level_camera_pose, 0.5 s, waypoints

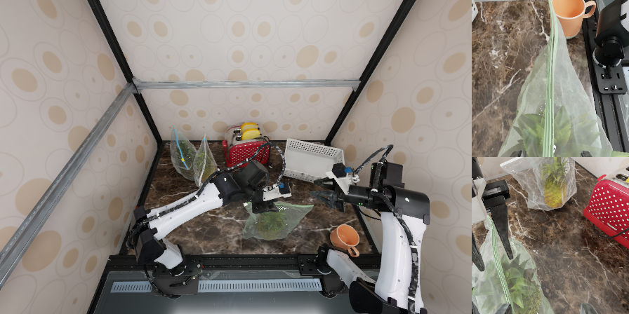R 273 524 301, -76 47 46, 51 -1 86, 45. L 146 617 284, 74 67 -3, -5 0 -100, 36. Camera 886, 0 77 64, 100 0 0
R568631325424547546551499586045 L537654321574567497495500400036

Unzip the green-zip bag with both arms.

L534649321574567496494500400000
